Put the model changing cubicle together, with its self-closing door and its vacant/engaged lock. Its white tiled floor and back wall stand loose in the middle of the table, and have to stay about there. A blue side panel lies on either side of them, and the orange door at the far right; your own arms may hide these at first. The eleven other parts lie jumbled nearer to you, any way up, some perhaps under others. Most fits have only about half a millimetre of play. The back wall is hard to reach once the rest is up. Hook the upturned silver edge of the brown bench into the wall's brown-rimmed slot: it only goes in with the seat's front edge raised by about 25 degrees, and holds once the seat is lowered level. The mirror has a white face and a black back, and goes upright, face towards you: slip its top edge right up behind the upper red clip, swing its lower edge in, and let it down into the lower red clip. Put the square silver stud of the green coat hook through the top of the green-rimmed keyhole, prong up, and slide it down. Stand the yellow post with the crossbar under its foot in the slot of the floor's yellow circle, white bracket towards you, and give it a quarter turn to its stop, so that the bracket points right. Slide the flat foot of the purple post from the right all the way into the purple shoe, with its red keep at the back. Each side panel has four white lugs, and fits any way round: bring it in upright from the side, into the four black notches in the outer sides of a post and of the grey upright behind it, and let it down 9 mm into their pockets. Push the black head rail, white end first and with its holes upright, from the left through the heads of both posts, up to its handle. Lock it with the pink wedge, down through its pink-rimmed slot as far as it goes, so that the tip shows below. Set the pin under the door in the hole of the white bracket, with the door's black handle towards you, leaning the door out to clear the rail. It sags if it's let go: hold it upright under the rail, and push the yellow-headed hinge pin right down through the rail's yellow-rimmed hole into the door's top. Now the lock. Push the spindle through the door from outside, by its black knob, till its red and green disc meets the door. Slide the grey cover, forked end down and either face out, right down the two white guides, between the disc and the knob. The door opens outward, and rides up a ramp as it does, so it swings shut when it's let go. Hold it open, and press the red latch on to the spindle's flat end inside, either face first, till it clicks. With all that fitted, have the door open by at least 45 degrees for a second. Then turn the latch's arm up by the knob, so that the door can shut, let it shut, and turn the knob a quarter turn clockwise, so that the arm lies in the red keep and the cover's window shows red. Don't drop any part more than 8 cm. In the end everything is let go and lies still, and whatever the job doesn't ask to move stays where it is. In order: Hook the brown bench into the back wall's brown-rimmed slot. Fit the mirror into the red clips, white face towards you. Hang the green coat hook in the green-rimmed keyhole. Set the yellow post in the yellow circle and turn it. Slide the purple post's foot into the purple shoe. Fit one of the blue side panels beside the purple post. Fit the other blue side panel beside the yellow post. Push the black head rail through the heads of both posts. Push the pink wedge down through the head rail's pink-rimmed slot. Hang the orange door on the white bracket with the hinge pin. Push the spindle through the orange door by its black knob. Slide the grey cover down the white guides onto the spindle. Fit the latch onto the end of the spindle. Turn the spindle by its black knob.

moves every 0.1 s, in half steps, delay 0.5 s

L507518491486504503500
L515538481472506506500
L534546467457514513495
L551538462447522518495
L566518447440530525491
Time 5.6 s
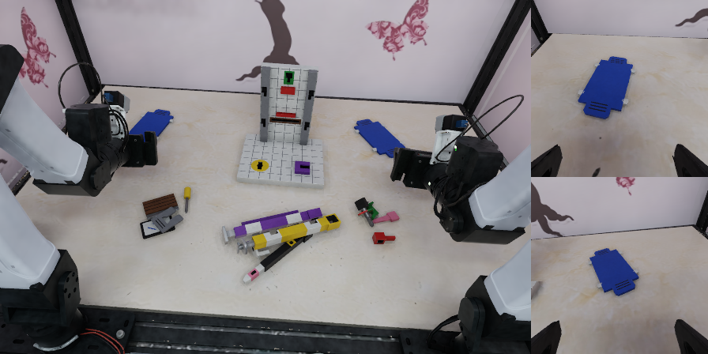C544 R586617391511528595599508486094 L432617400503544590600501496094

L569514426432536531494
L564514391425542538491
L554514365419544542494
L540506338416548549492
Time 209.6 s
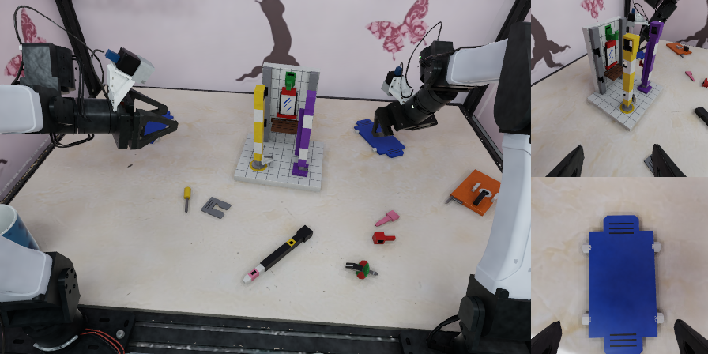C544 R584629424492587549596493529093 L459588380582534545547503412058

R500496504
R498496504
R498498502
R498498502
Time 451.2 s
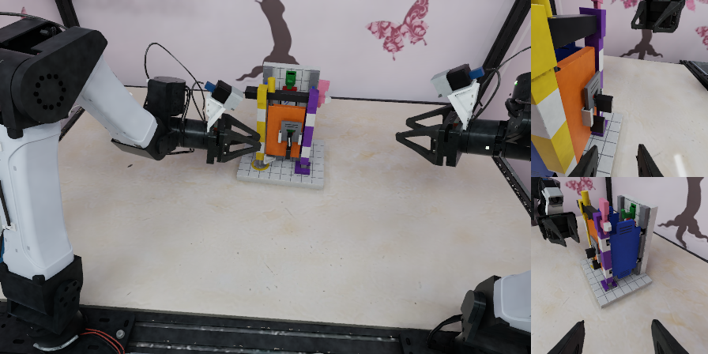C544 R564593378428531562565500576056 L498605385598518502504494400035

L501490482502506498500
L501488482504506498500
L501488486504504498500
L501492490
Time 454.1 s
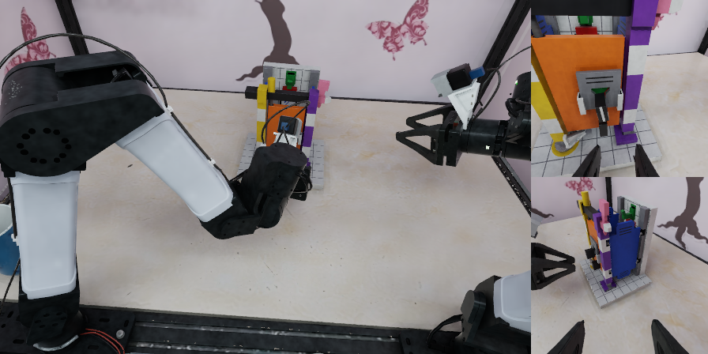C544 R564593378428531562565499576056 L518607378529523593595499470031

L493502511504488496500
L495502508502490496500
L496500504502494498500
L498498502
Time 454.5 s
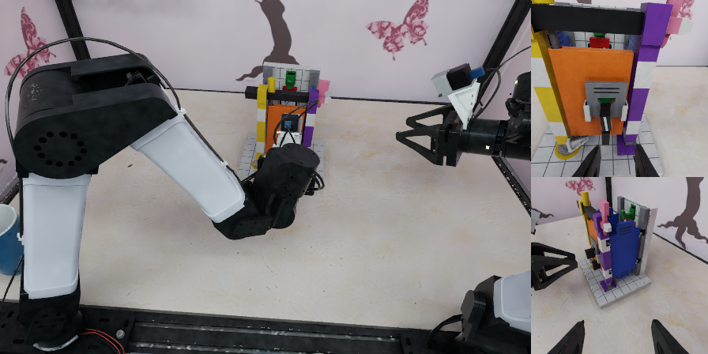C544 R564593378428531562565499576056 L518606379522520596598496479031

hold
hold
hold
hold
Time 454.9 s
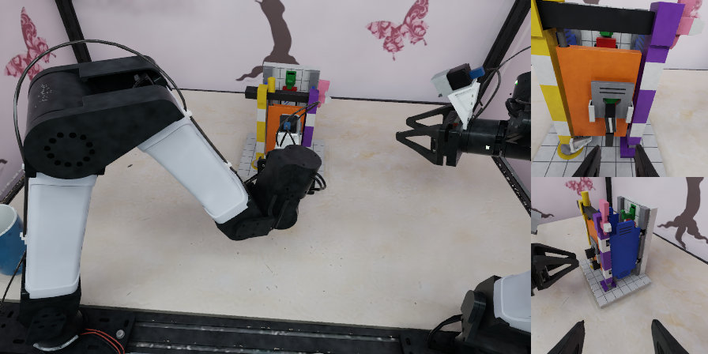C544 R564593378428531562565499576056 L517606380518519597598495483031

hold
L501498510500500500495
L501498518502498500495
L500498532502498500495
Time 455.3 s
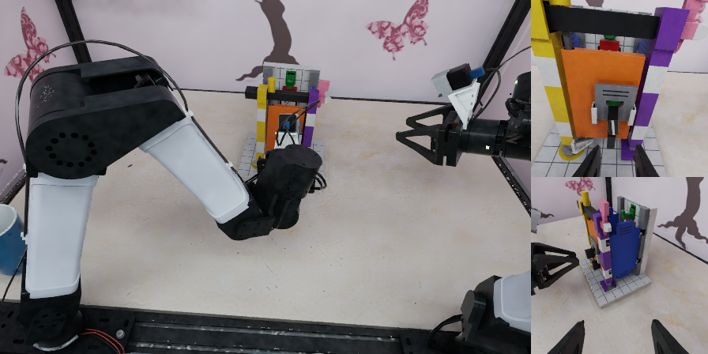C544 R564593378428531562565499576056 L517606380516518597599494485031

L497502540
L499502540
L503502536
L506502528500504502500
L506504522
L505502514
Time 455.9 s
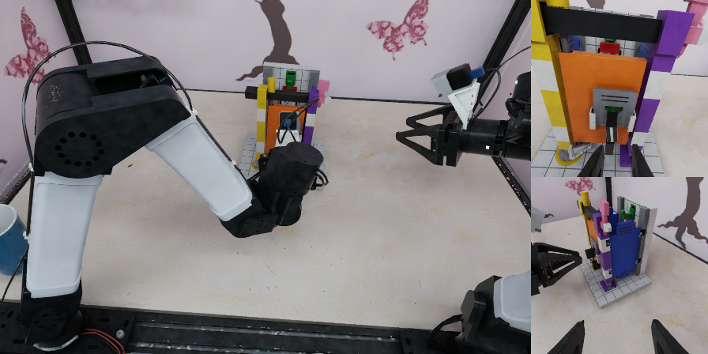C544 R564593378428531562565499576056 L517606383515517597599493486025

L505502508
L502500504
L502500504
L502500504
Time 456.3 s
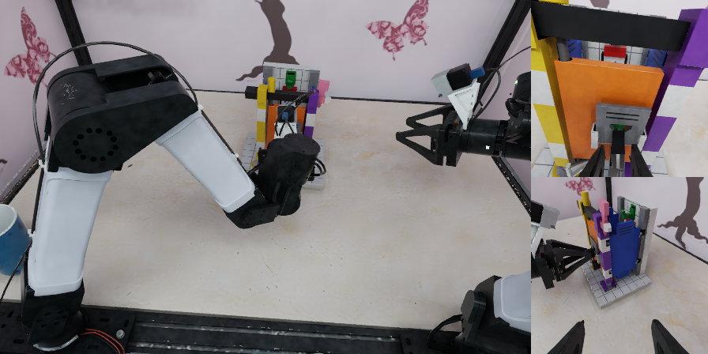C544 R564593378428531562565499576056 L517606388513517598599492488024

hold
hold
L500500502500500502476
L500500500500500502476
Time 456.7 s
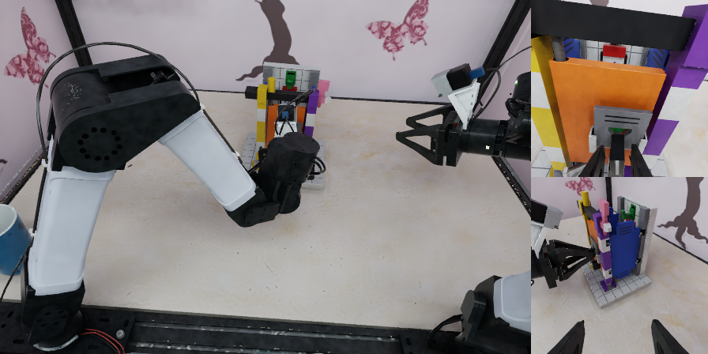C544 R564593378428531562565499576056 L517606389514517598599492487024

L500500500500500500491
L500500500500500500491
L502500500500500500491
hold
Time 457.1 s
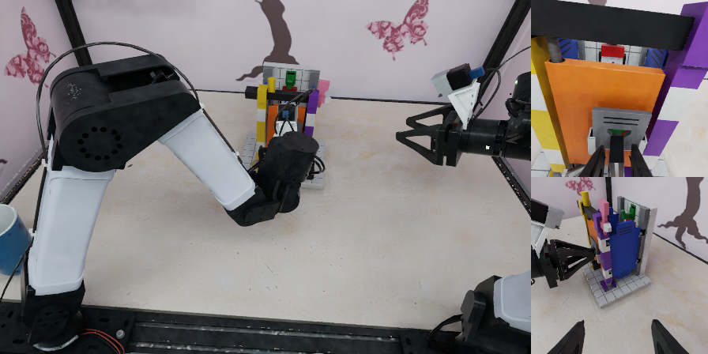C544 R564593378428531562565499576056 L517606390515517597599493486017

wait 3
L498500500501500514491
L498500500502500530491
L496500500506498548491
L494500500507498560491
L494500500507498566491
L494500500507498568491
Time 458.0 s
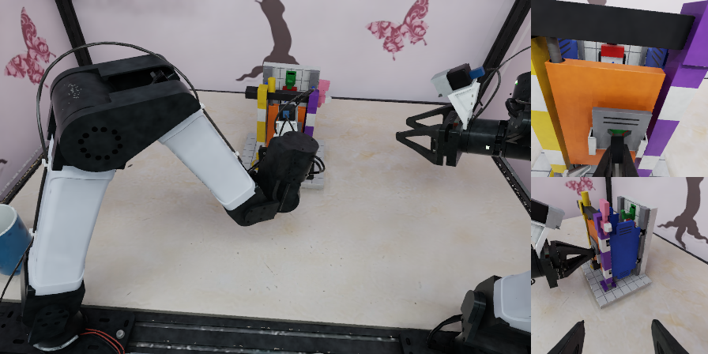C544 R564593378428531562565499576056 L517606390515517597599494486010

L494498500507498568491
L496498500507498568491
L496498500507498568491
L496496500507498568491
